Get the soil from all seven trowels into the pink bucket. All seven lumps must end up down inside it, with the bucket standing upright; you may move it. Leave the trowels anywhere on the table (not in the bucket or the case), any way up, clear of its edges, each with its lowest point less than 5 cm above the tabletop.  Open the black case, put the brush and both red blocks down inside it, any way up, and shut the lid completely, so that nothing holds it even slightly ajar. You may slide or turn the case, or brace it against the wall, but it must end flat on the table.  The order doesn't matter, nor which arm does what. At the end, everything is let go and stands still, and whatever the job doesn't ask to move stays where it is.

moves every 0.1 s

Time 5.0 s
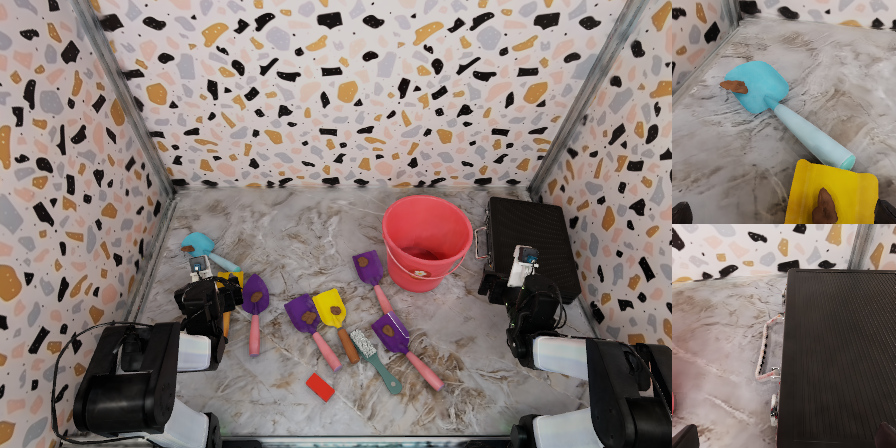C550 R602691377517533593598499483093 L421700373474540588596500529093

R499479499497499500500
R498459498495499501500
R494441498491497501487
R491440497485496502487
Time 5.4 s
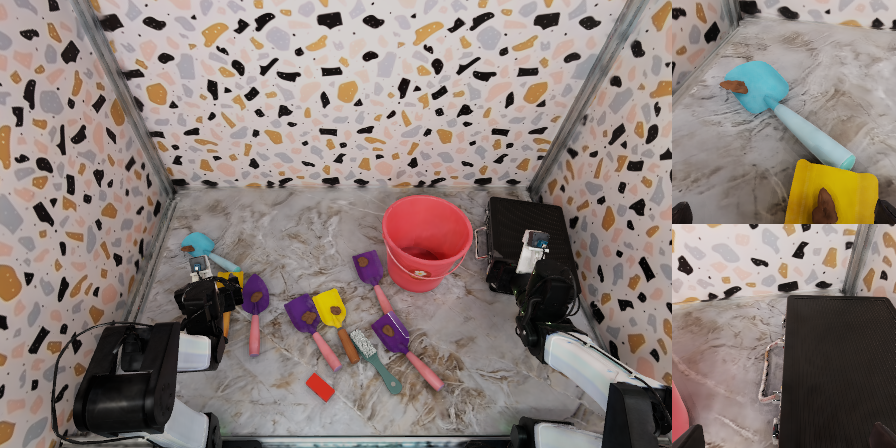C550 R602674378517532593598499483084 L421700373474540588596500529093

R484465493475494503474
R477487488468492504480
R468500488465491504480
R463502489465491503489
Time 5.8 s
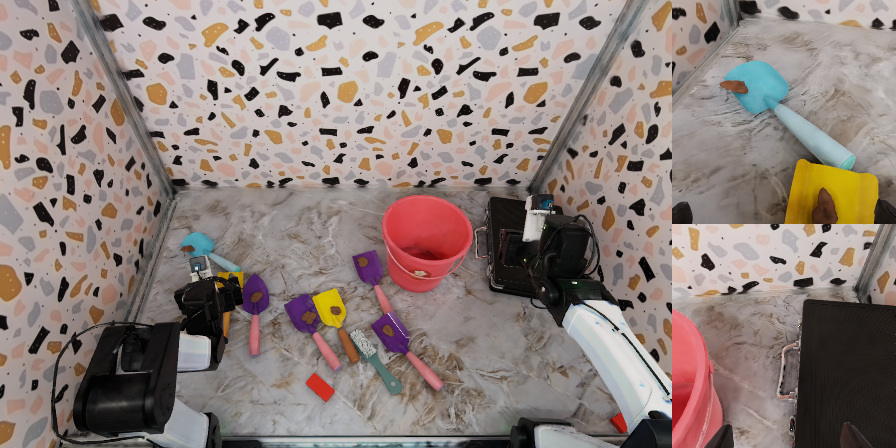C550 R595660379509550586600498490054 L421700373474540588596500529093

R458504492467492503493
R458503493470494503500
R471506491477497502500
R473505493479498501500
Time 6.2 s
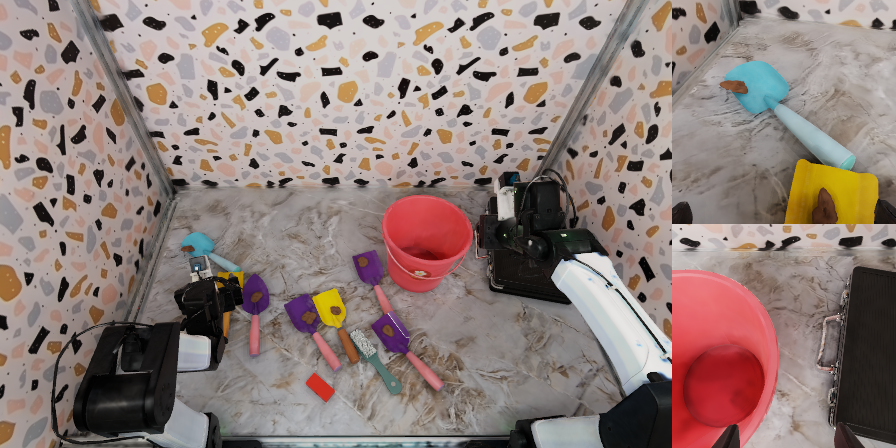C550 R582658381499570571600500501050 L421700373474540588596500529093

R471502494479497501500
R472497499483497501500
R470497500483497501500
R471500497482497501500
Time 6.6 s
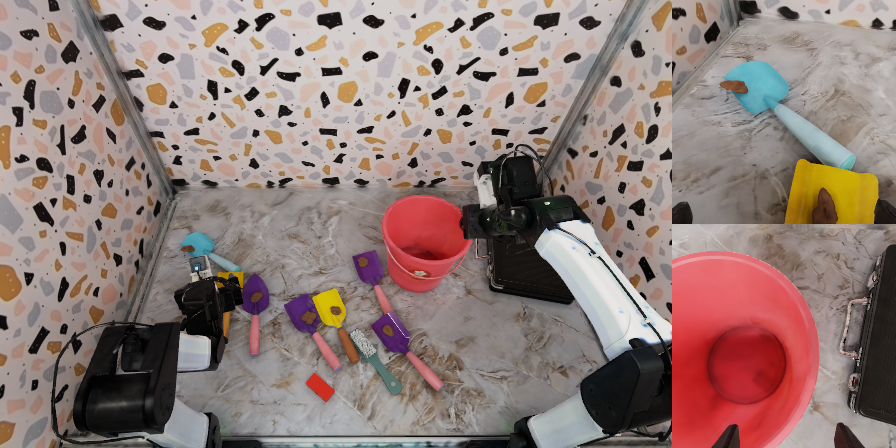C550 R572656383496580560600501506050 L421700373474540588596500529093

R469499498483497502500
R479502495487498501500
R483503492487498501500
R485502493488498501500
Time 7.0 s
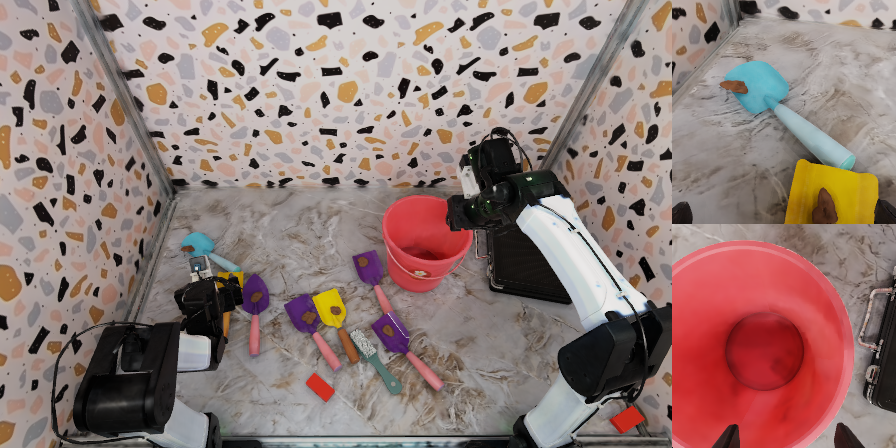C550 R566655385494586551600502509050 L421700373474540588596500529093

R482500497490498502500
R483502495491498502500
R486503494491498501500
R488502495492499501500
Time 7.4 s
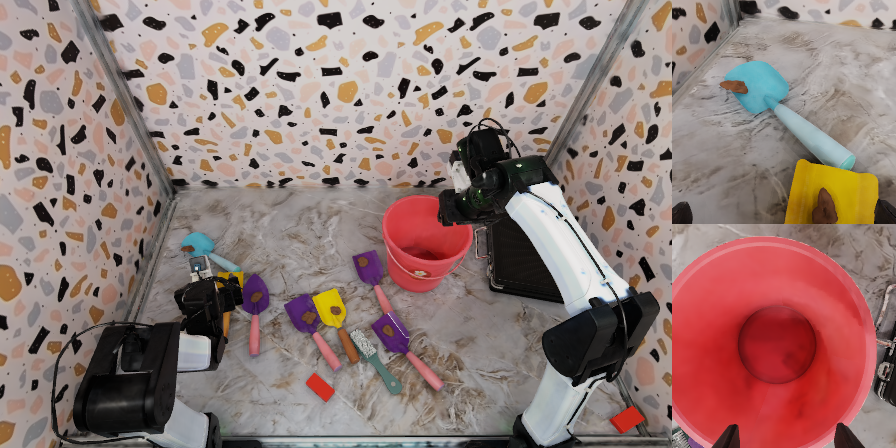C550 R561654386492589545599503511050 L421700373474540588596500529093

R488501496493499501500
R488502496493499501500
R488502496493498501500
R491502496494499501500
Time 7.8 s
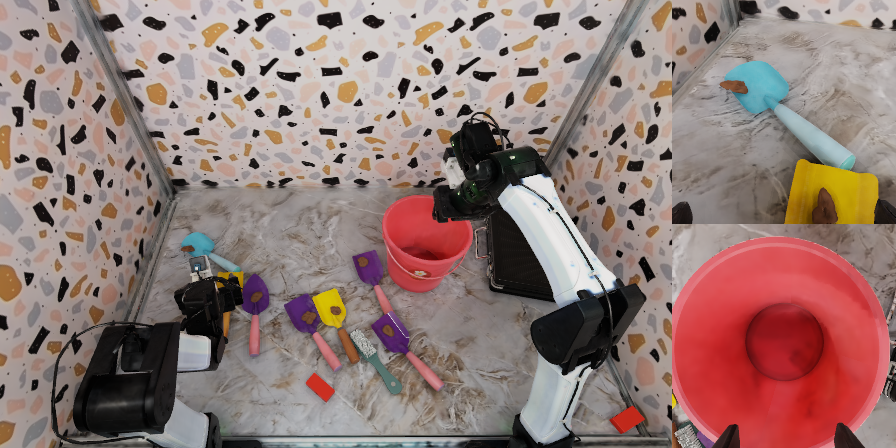C550 R559654387491591541599504513050 L421700373474540588596500529093

R494503494495500501500
R496504494496500501500
R496503495497500501500
R495502496
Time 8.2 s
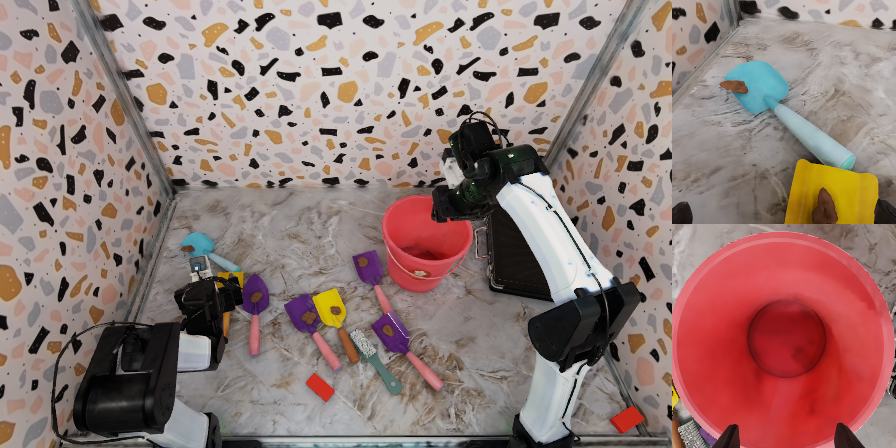C550 R558654386490591540599505513050 L421700373474540588596500529093

R496502496
R496502496
R496502496
R496502496
R496502496
R496502497
R497501498
hold
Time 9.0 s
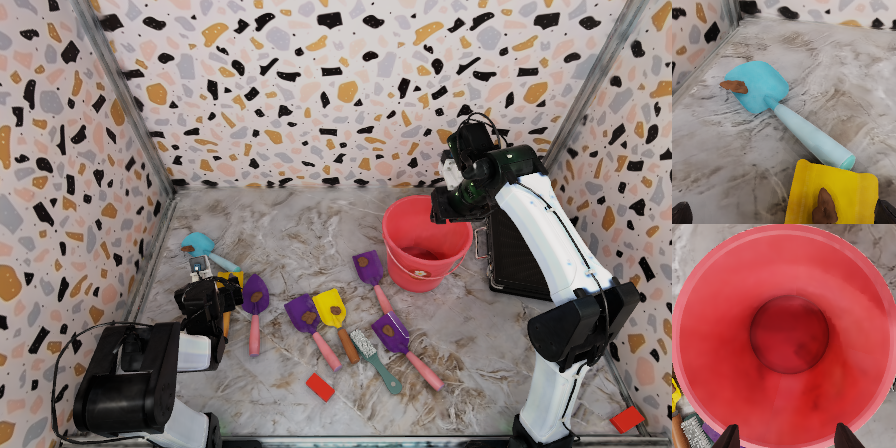C550 R558654385490592539599506513050 L421700373474540588596500529093

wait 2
R503498513507500502500
R507496526516501504500
R517500529520502505500
R526496526524503506500
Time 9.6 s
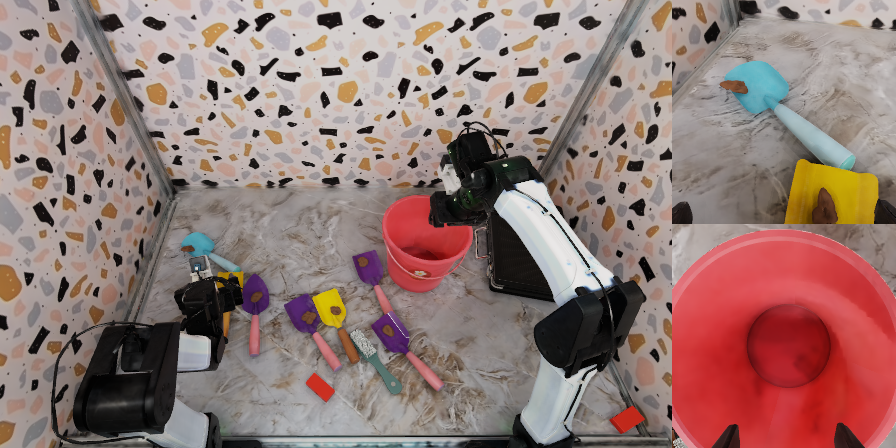C550 R558659388489590542599507512050 L421700373474540588596500529093

R533490524526503506500
R535488523527503506500
R533493520524503505500
R532500517520503504500
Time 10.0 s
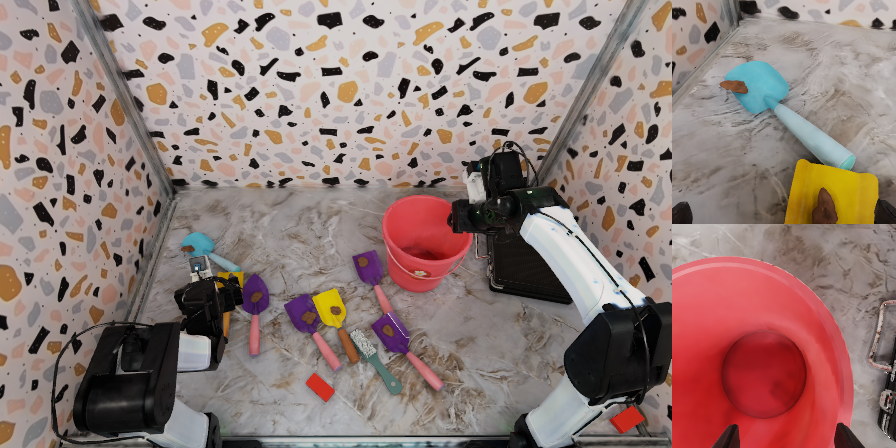C550 R571665391488581557599511507050 L421700373474540588596500529093

R528507511514503502500
R525511506510503501500
R515507509509501501500
R508503513508500500500
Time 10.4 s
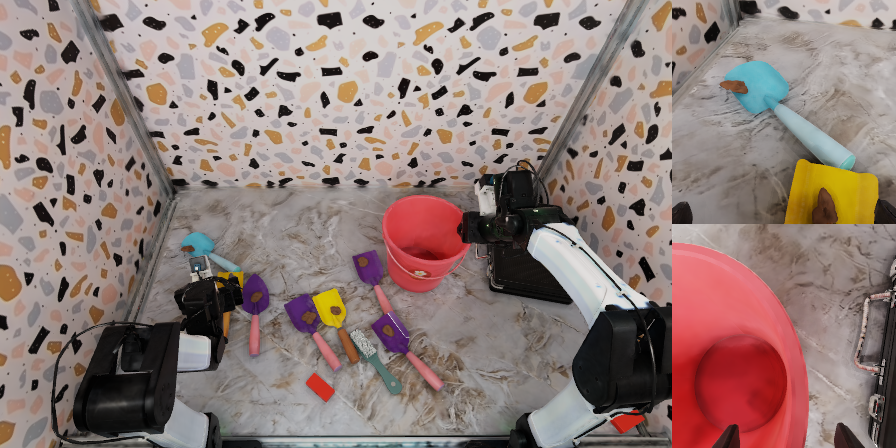C550 R578673392489579560599512503050 L421700373474540588596500529093

R503499518509499500500
R502504519508499500500
R501513517505499500500
R501519516503499499500
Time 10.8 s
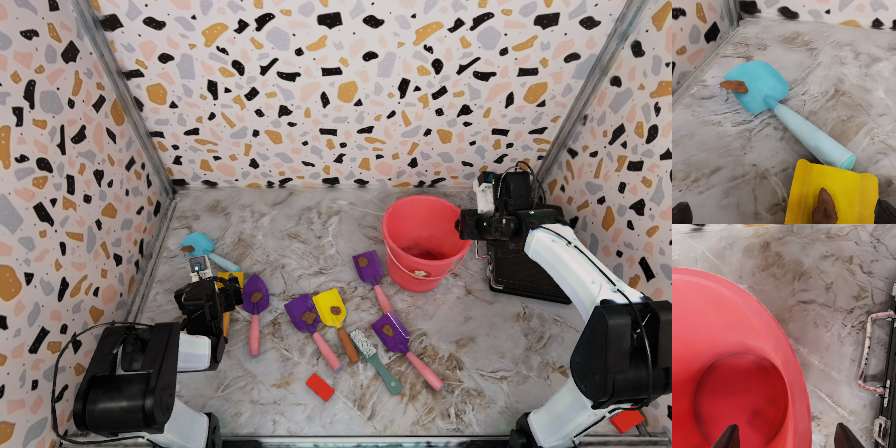C550 R577674396488576564599512504050 L421700373474540588596500529093

R502523512500499499500 L504511489492500500500
R502524508499499499500 L508522479485499499500
R502518504 L507519480486499499500
R502511502500500499480 L508518474485499500491
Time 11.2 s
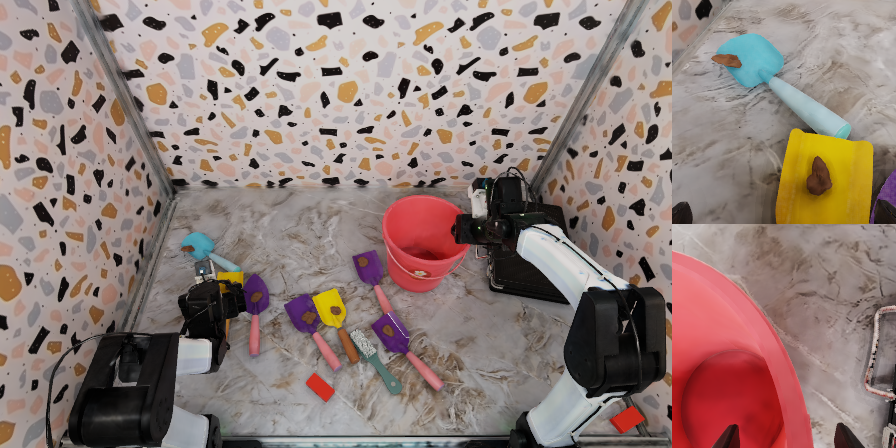C550 R577681397488578561599512504045 L424704369475549584596503527091

R503504503502500499480 L509520467482498501491
R504501504502500499472 L513519460481498501483
R504502503502500499481 L513518456480497501487
R504503502501500499478 L512516455481497501485
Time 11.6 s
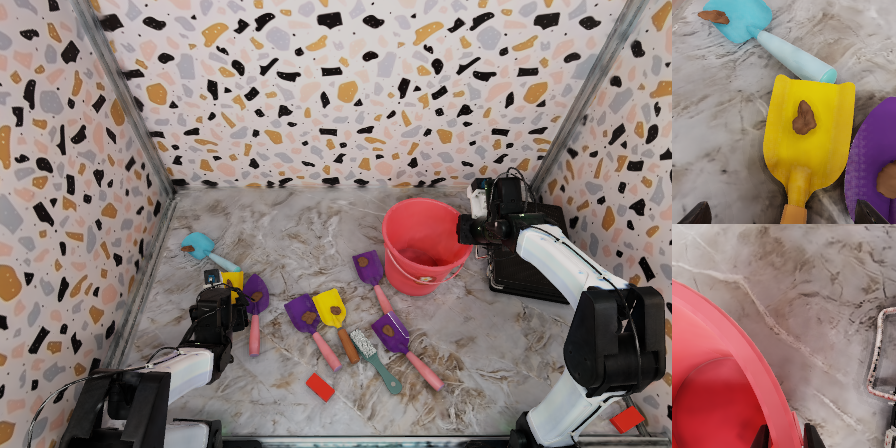C550 R577681398487578562599513505017 L429706360476560576597507525070

R505502502501501499483 L511515454481497502491
R505502502502501499483 L512512455482497502489
R505502502502501499483 L511509455483496502493
R505490502 L511504458485496502500
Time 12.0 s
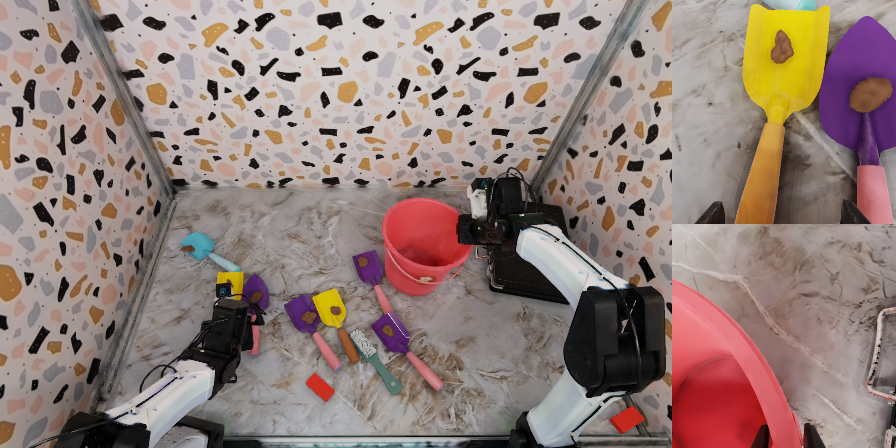C550 R577681398487578562599513505017 L436709347477571567597512521057

R506477502 L511498463488496502500
R506465502 L513493468491496502500
R505456505503501499490 L512492471492496501500
R504461506504501500490 L505493479494495501500
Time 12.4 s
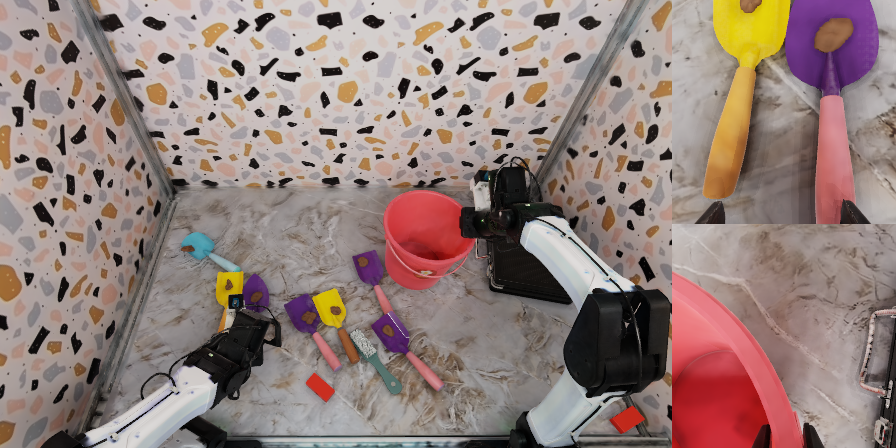C550 R577673398488579561599512504016 L443708338479577561598513516057

R504470504503501500490 L504490488498496501500
R504480502 L506488495501498501500
R504482502 L510486500503500500500
R504481504504501500490 L509485503504500499500
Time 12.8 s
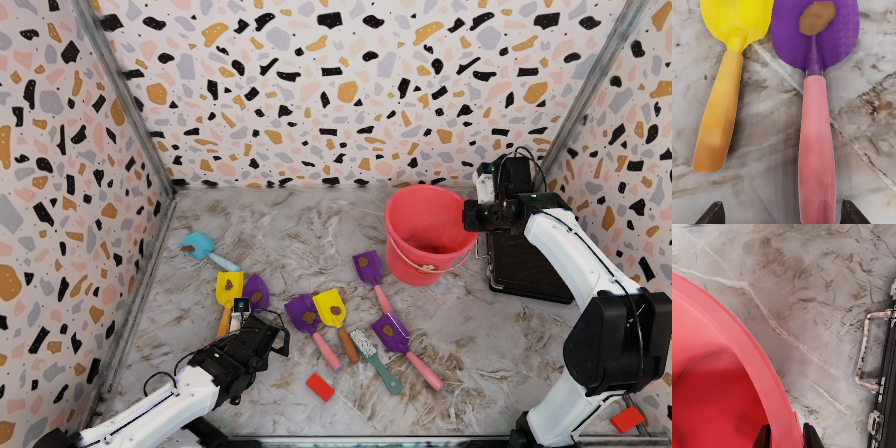C550 R577669397488580559599512504016 L447707336481578560598513515057

R504480506505501500490 L507485504504500499500
R504480506505501500490 L506486504504500500500
R503479507506501500490 L506486505504501500500
R503479508506501500490 L506486505504501500500
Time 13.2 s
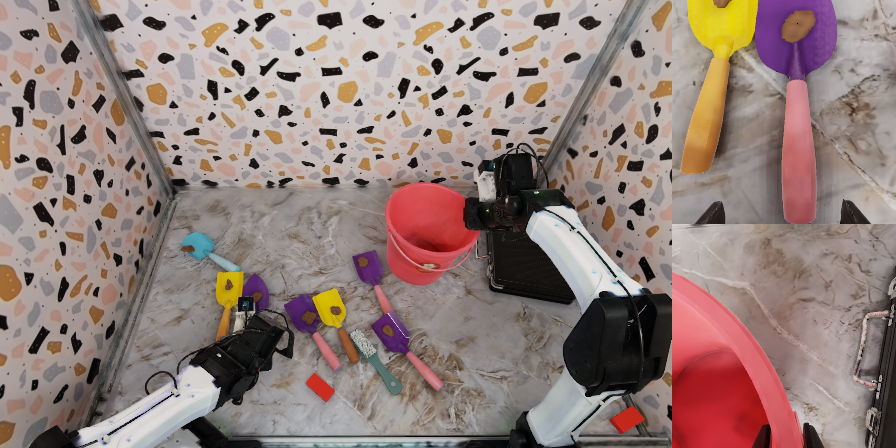C550 R577667396488580559599512504016 L449706336483577561599512512057

R503480507506501500490 L506486505504501500500
R503481507505501500490 L505486505504500500500
R503483508506501500490 L502488505504499500500
R503485508506501500490 L500489504504498500500
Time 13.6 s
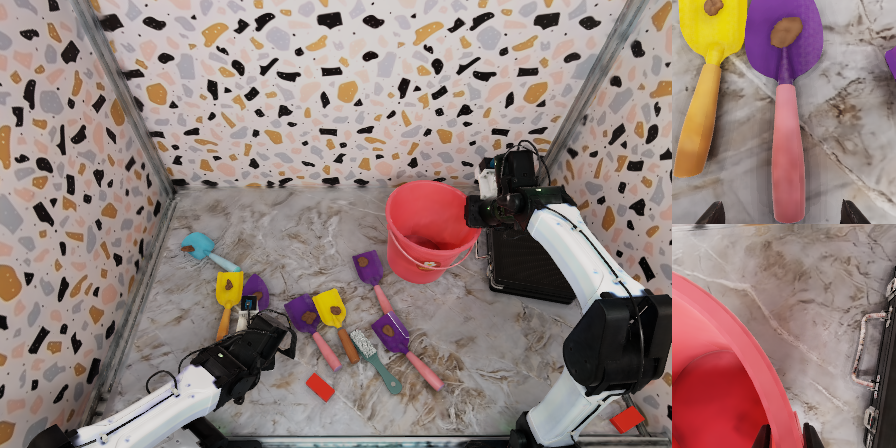C550 R577666396488580559599512504016 L451705337485577562599511510057

R503487508505501500490 L499490504503498500500
R503487508505501500490 L499490504503498500500
R503487508506501500490 L499490504503498500500
R503486508506501500490 L499490504503498500500
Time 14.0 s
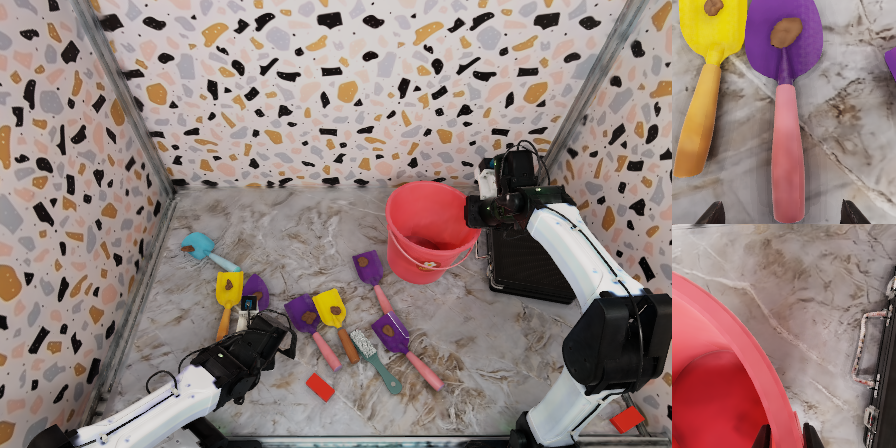C550 R577666396489580558599511504016 L451704337485577563599511510057

R503485508506501500490 L499490504503498500500
R503485508506501500490 L499491503503498501500
R503485508506501500490 L498495501
R503485508506500500490 L498498500
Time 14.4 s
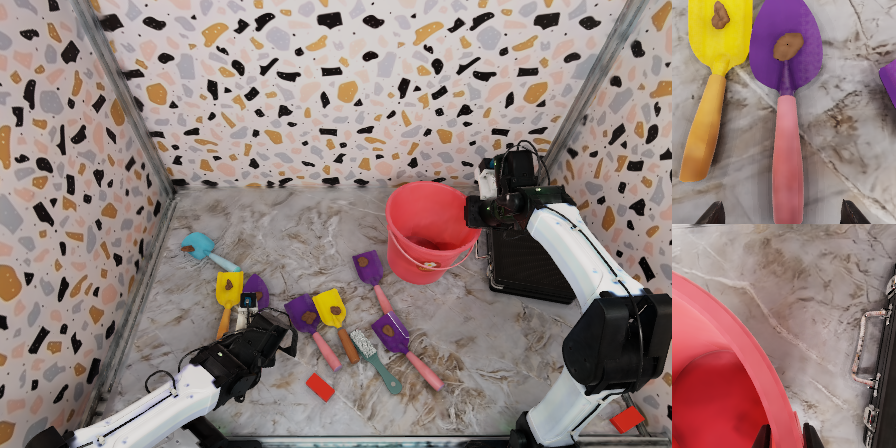C550 R577666396489581558599511504016 L451702338484575564599511512057

R503485508507500500490
R502486508506500500490
R502488507506500500490
R502488507506501500490
R502488507506501500490
R503488507506501500490
R502488507506500501490
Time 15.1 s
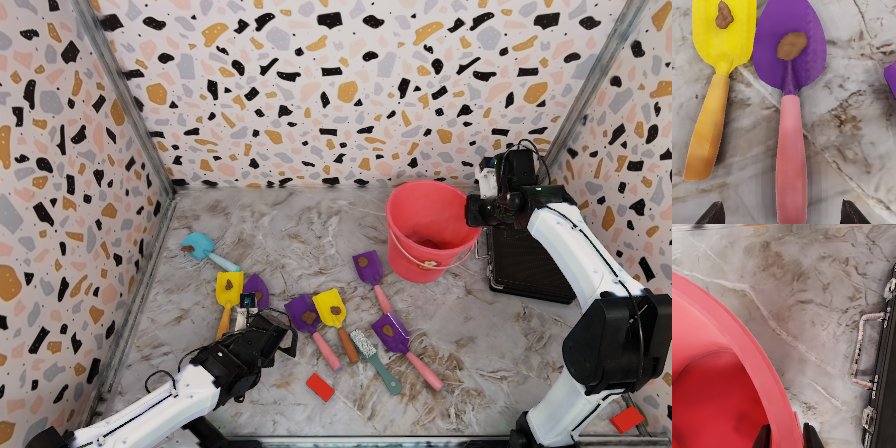C550 R578666397489580559599511504016 L451702337483575564599512513057

R502488507506500501490
R502488507506500501490
R501488507506500501490
R501488507506500501490
R500489506505500501490
R500490505504500501490
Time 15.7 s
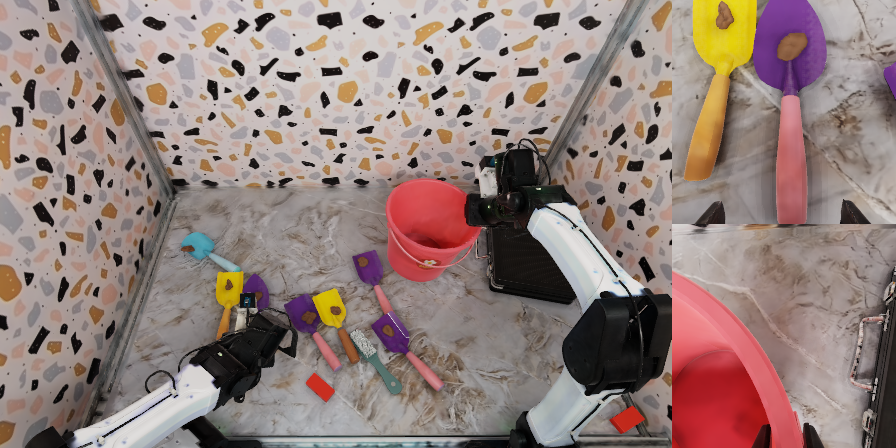C550 R578665397489580560599511504016 L451702337483575564599511513057

R500490504504500501490
R500490504504500501490
R487490505504502501490 L500513507
R475490506504504501490 L499527513
R463490505504504501490 L499533515
R455491505503504501490 L498534513
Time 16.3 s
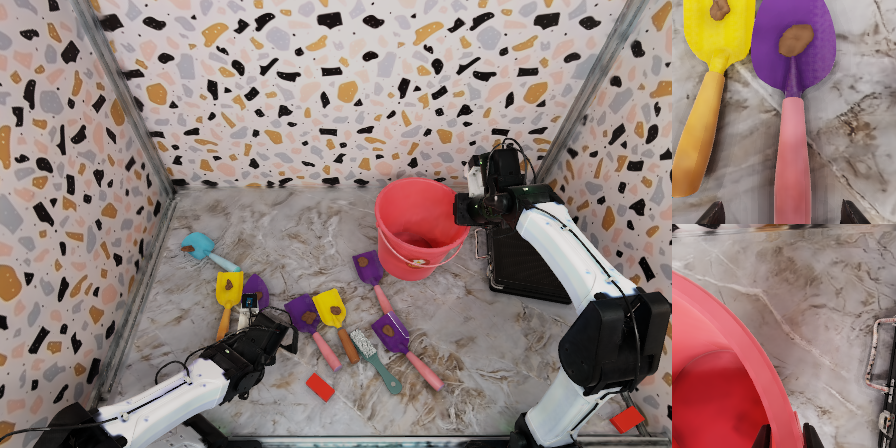C550 R569664397489579560599511504016 L449709340480575563598514515057

R463494505503505501490 L502523513501503498500
R466495505502506501490 L504515513503504496500
R467496504501506500490 L503514510501504497500
R465495504501506500490 L502515507500503498500
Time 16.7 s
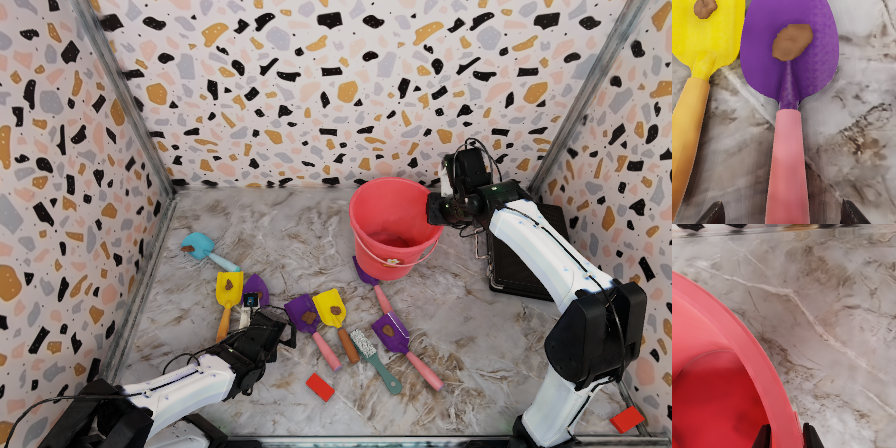C550 R555664398489579560599511504016 L450713344482574564598511514057

R462496502501505500490 L501515503499503499500
R462497500501505500490 L501514500499503499500
R462498500500505499490 L500513498
R462498501500505499490 L500513497499502500483
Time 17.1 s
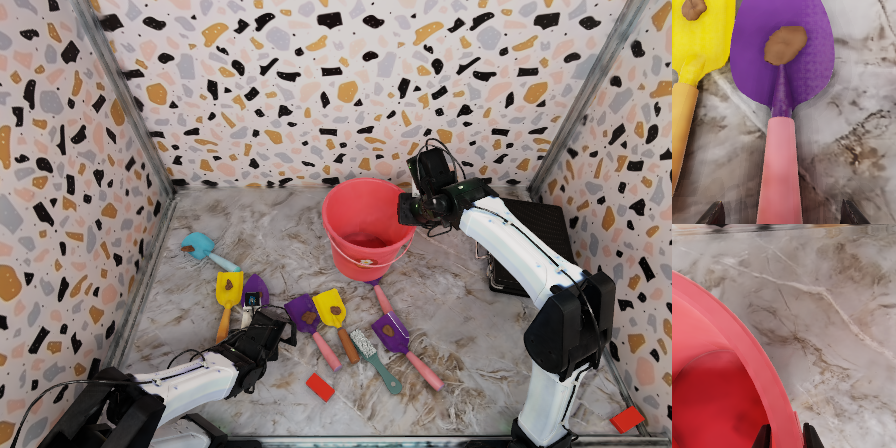C550 R540664397489580560599510505016 L450714345483574565599510514053

R462498501500505499490 L499514496498502500483
R463498499500505499490 L498515496498502500491
R478498499501505499490 L499512496
R478497501502505499490 L499511495498502500487
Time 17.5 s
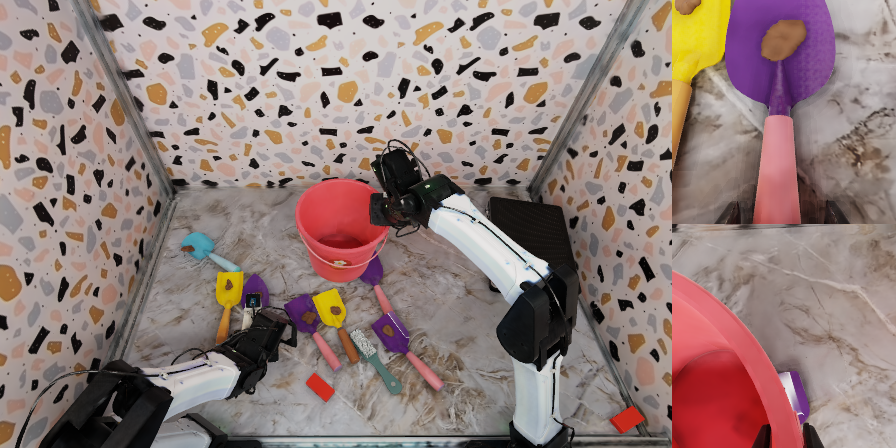C550 R527665397489580559599510505016 L450716346483574565599510514037

R475495503502504499490 L499509495498502500488
R467493507504504500490 L498510495498502500494
R461493509506502502490 L498510494497502501495
R461493509507502504490 L498510494497502501495
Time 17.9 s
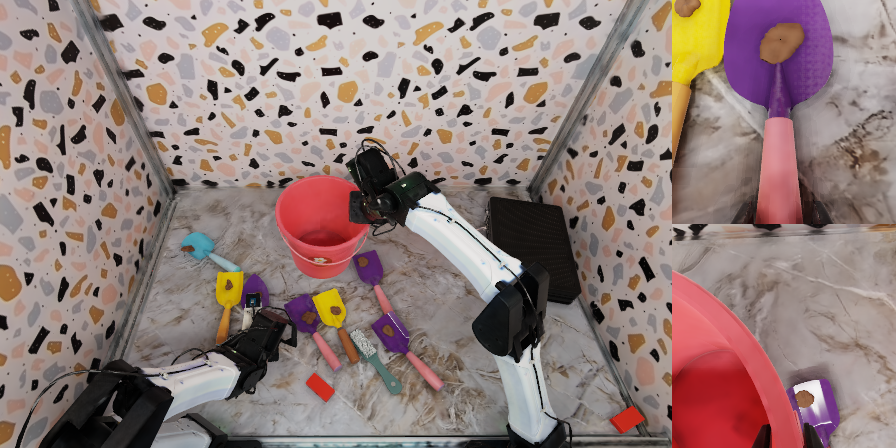C550 R514663398487578561599511506016 L450716346484573566599510514025

R472494510507502504490 L498509494497502501500
R482502511506503503490 L498509494497502501500
R489510511506504503490 L498510494497502501500
R494520510505504502490 L498509494497502501494
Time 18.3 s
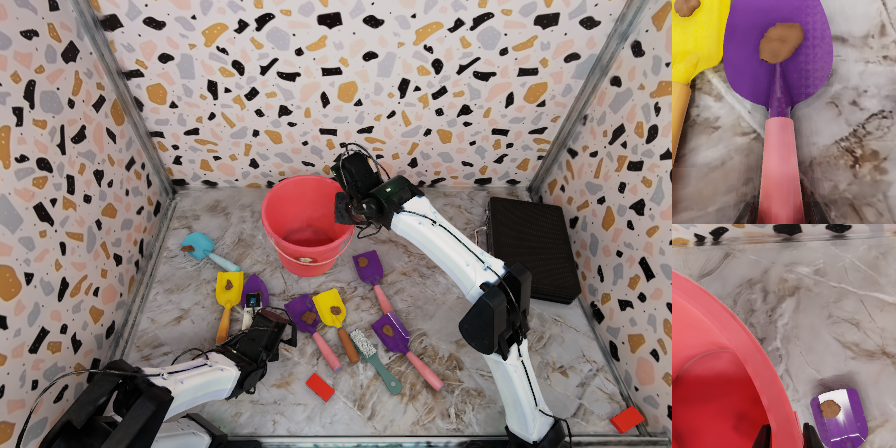C550 R508666400485576563599513507016 L450716346483573566599510514022

R497531506504504501490 L498509494497502501494
R502530500502503499490 L498509494497502501493
R504519498502503499490 L498510494497502501493
R502497502506502502490 L498496494497502501479
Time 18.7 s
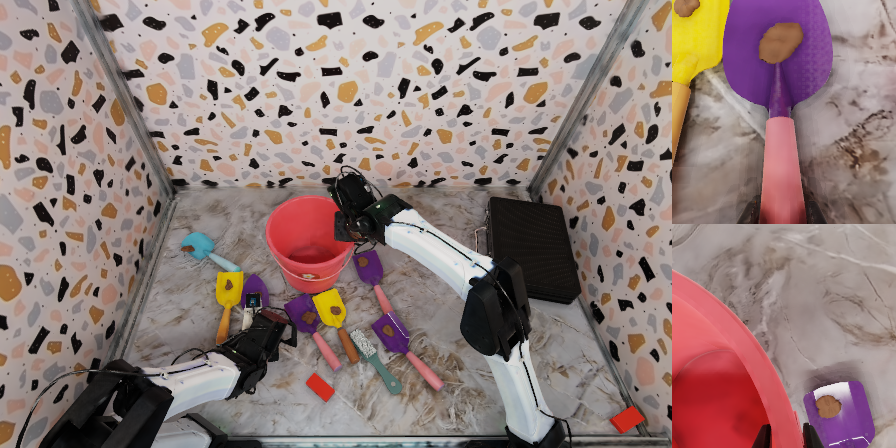C550 R509680399489580559599510506016 L450716346484573566599510514021

R501498502505502502490 L498483494497502501479
R502498502505502501490 L498471495497502501480
R501500502504502501490 L500462499
R502500501503502500490 L499475498
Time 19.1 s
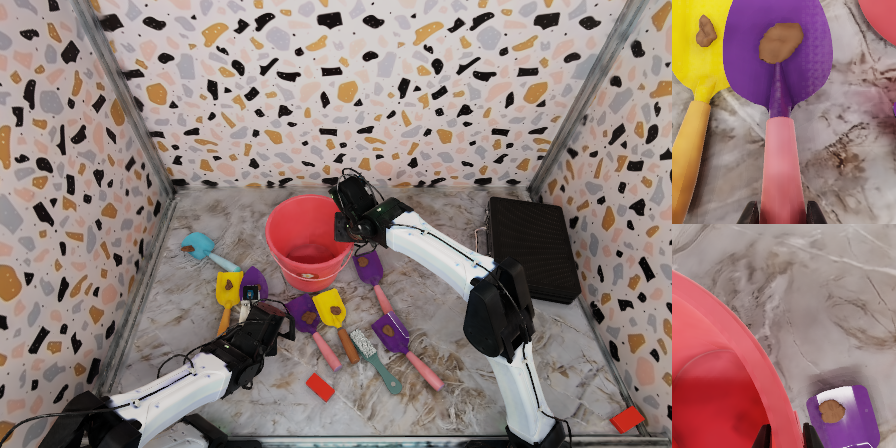C550 R508680399487578561599511506016 L451706346485573567599509513021

R502501501503502500490 L497492494496501502490
R503501500502502499529 L495504493495501502490
R503501500502502499529 L497504495496501501490
R504501499501502499523 L499501498
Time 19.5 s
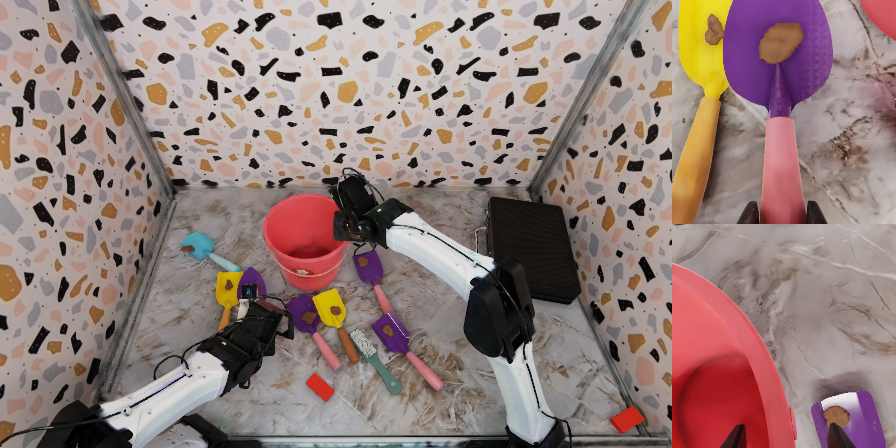C550 R508679400486577563599513506043 L450705344484575564599511512021

R505503497500502498500
R509498489499502497500
R512493482498502496500 L501498502
R517485475497502494500 L501498502
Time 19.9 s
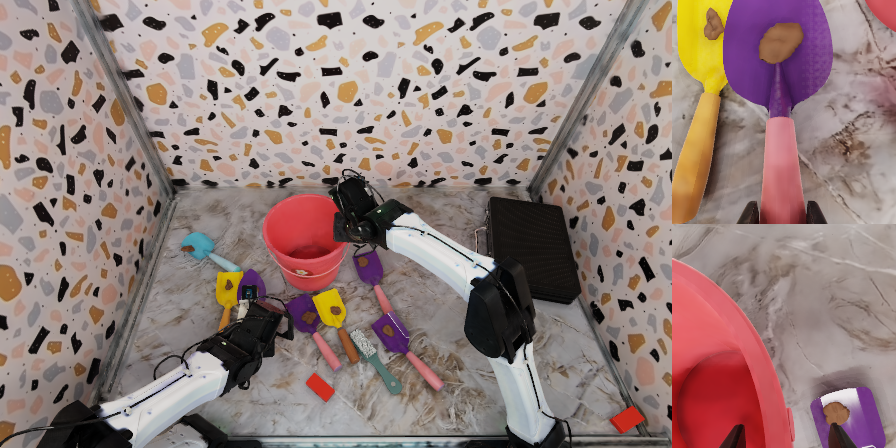C550 R508680398487578562599513506044 L450706344484576563599511512021

R521476471497502493500 L501498502
R528472475497502492506 L501498502
R534472481498503491506 L501498502
R543477491498504490515 L501497502
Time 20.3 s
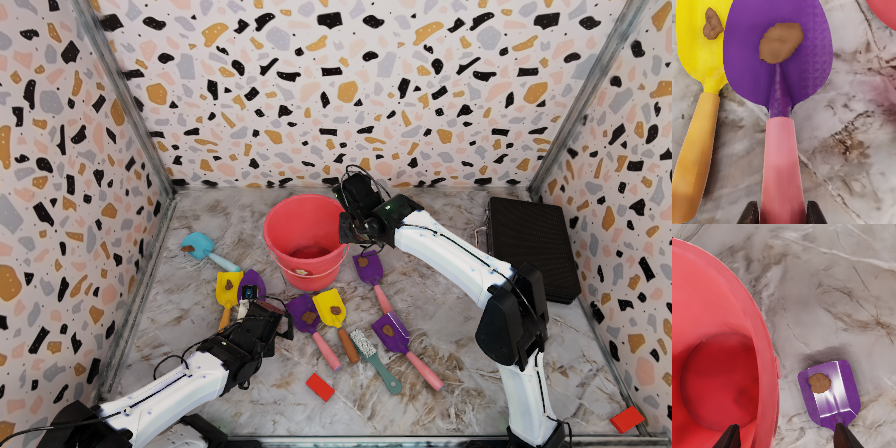C550 R512673392489580559599510506052 L450706344484576563599511512021

R549481499498504489512 L500498502
R558487507498505488520 L500498502
R562491510498506486514 L501498502
R552493506498504487507 L501498502
